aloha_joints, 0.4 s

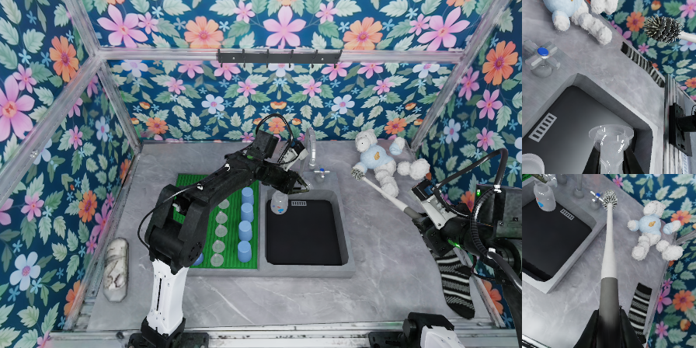R joints -5 44 67 -67 -11 -38, 211 -289 296, 69 12 -71, 48 -81 33, 19. L joints -30 117 95 -27 46 1, 387 -53 181, 2 -85 -53, -76 -36 54, 18. Camera -116 86 856, 63 -2 -77, -1 -100 1
[-0.525, 2.035, 1.655, -0.466, 0.807, 0.011, 0.19, -0.091, 0.770, 1.174, -1.173, -0.196, -0.657, 0.19]

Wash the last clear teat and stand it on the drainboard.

[-0.525, 2.035, 1.655, -0.466, 0.807, 0.011, 0.06, -0.493, 0.798, 1.025, -1.110, -0.570, -0.931, 0.00]
